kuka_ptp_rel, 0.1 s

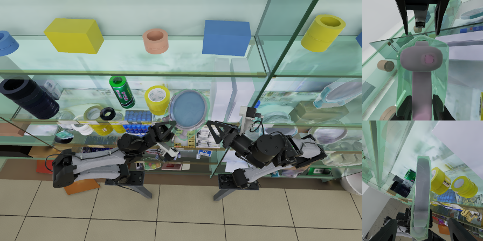R joints 107 42 76 -40 61 56, 94 -120 471, 70 72 -6, 43 -48 -76, 66. L joints -65 54 28 60 5 100, 121 18 413, 27 -80 54, 40 -42 -82, 28. Camera -198 -26 971, 52 3 -86, 4 -100 -2

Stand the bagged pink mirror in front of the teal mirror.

R: PTP_REL {A1 -1.81, A2 0.78, A3 -0.14, A4 1.25, A5 -2.25, A6 -0.37}
R: GRIP(66.8)
L: GRIP(0.0)
